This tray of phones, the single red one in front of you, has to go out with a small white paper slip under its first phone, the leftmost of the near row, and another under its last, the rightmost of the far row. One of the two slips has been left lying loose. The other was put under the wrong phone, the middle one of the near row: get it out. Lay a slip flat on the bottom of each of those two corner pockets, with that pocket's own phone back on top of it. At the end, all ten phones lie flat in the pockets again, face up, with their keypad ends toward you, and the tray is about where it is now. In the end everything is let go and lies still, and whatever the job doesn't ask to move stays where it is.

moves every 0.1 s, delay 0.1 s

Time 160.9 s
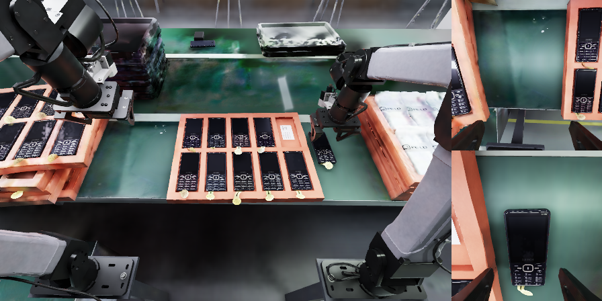C553 R579625353501600507600499501074 L438587334497595533600504497091

R502495505504500500500 L496492498504501497500
R502494503504500500500 L497492498505501496500
R501494503503499500500 L495491499505501496500
R500496501 L495490499505501496500
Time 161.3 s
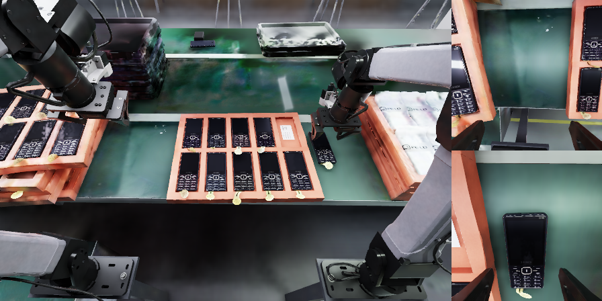C553 R580625354501600509600499501074 L436587333496595532600505496091

L499491499505501496500
L502492500505502495500
L504491500505501495500
L504491500505501495500
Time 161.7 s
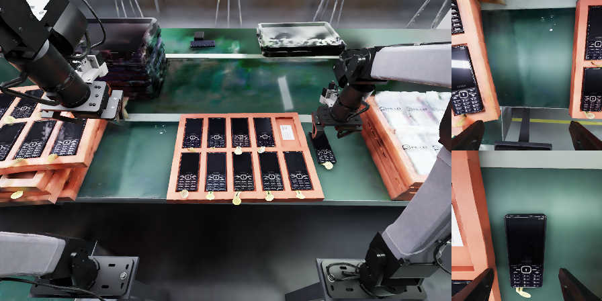C553 R580624354501599511600498502074 L433586333496595532600506496091

L505491500505501495500
L505491501506501495500
L504492501505500496500
L503496501503500497500
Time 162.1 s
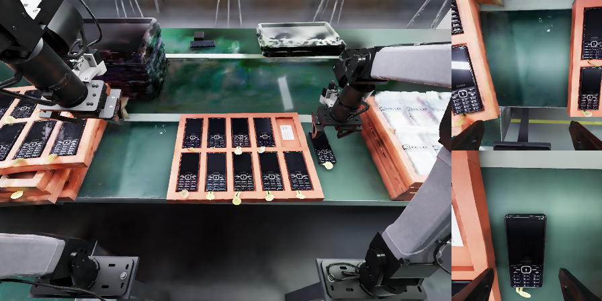C553 R580624354501599511600498502074 L433585333498594533600504495091

L502500503
L501501503
L500501503
L500501503
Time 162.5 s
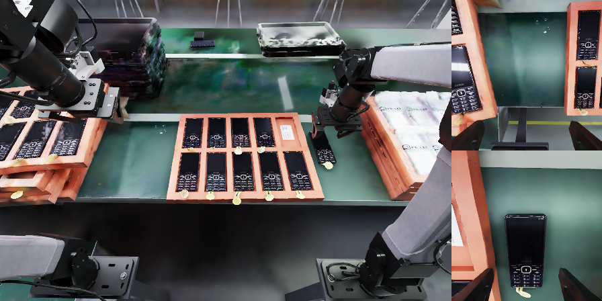C553 R580624354501599511600498502074 L434584332500594535600501495091

L500501503
L500501503
L500501503
L500502502
L500502501
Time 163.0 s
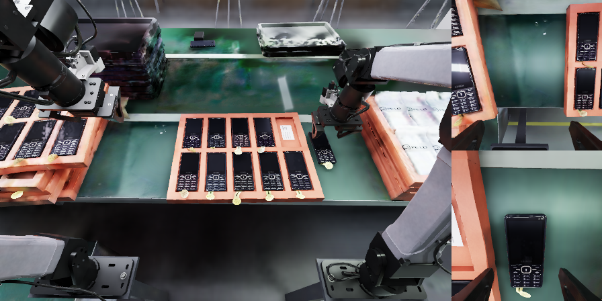C553 R580624354501599511600498502074 L434584333501593536600501495091

L500502500
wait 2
R500508498497500500500
R500514497495500500500
R500515497495500500500
R499520497494500500500
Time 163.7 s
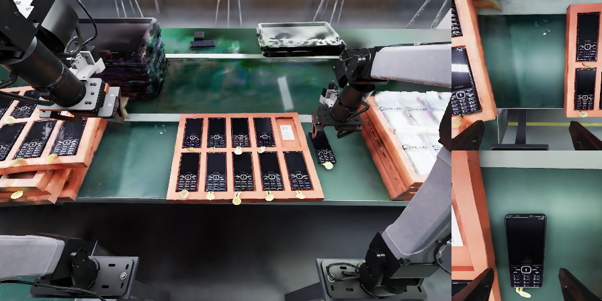C553 R580624354501599511600498502074 L434584333501593536600501495091

R499521497493499500500
R499521496493499500500
R499520497494499500500
R499515499496499500500
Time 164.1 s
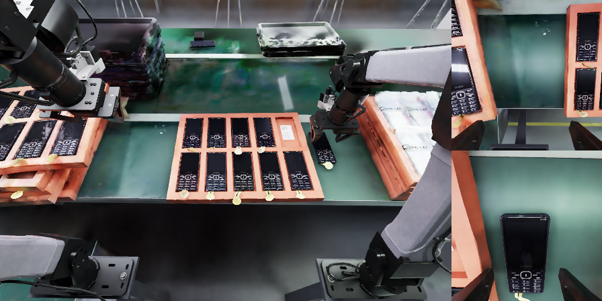C553 R580628353501600506600498502074 L434584333501593536600501495091

R499515498496499500500
R499517498495500499500
R499516498495500499500
R500515498495500500500
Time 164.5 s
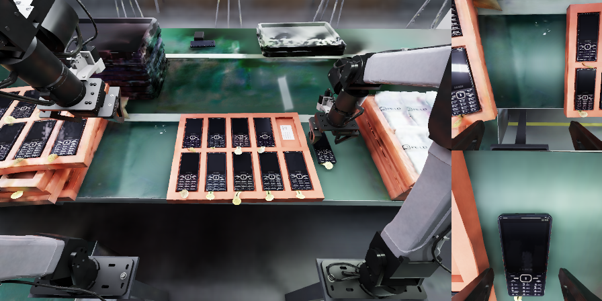C553 R580630353501600504600499502074 L434584333501593536600501495091

R500512499496500500500
R500510500
R499509500
R499508500
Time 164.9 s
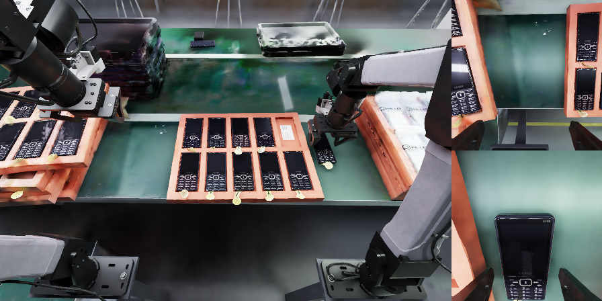C553 R580632353501600503600499502074 L434584333501593536600501495091

R499508500
R499508500
R499506501
R500503502
